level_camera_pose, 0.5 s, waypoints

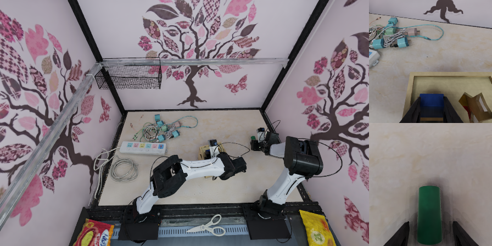R 476 866 554, 2 72 69, 100 0 -4, 56. L 127 727 408, -23 48 84, 97 1 26, 28. Camera 884, -1 76 65, 100 1 0
R619717388502572569600500496056 L532682352477548584597501526028

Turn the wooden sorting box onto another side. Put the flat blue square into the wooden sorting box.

R619717388502572569600500497057 L532683351478548585597501525000
